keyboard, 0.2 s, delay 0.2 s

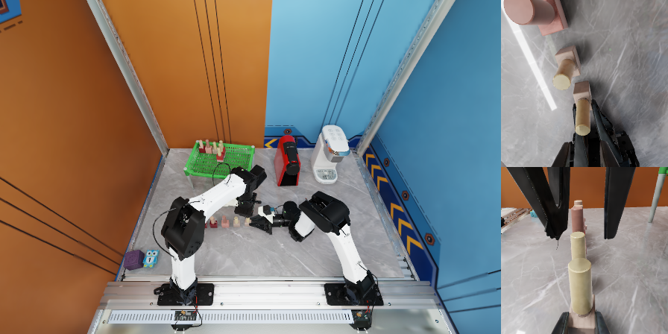R 1 863 399, -99 11 1, 1 2 100, 21. L -19 785 403, 3 100 0, 26 -1 96, 24. Camera 892, 0 77 64, 100 1 0

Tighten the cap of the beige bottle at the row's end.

R> x21 L> x1
